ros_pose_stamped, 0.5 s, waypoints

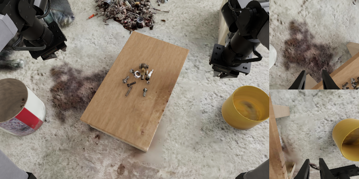R 330 -254 189, 6 2 -100, -33 -94 -3, 19. L 400 239 213, 29 -6 -95, 50 -84 20, 31. Camera 2 -3 723, 46 1 -89, 0 -100 -1
right_pose: {position: {x: 0.3296, y: -0.2543, z: 0.1895}, orientation: {x: -0.985, y: 0.167, z: -0.026, w: 0.013}}
right_gripper: {position: 0.0187}
left_pose: {position: {x: 0.4002, y: 0.2395, z: 0.2135}, orientation: {x: 0.950, y: 0.273, z: 0.134, w: 0.068}}
left_gripper: {position: 0.0307}

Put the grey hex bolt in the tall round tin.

right_pose: {position: {x: 0.2794, y: -0.3763, z: 0.1726}, orientation: {x: -0.977, y: 0.210, z: -0.046, w: -0.001}}
right_gripper: {position: 0.0138}
left_pose: {position: {x: 0.3854, y: 0.0836, z: 0.2072}, orientation: {x: 0.942, y: 0.308, z: 0.084, w: 0.104}}
left_gripper: {position: 0.0310}
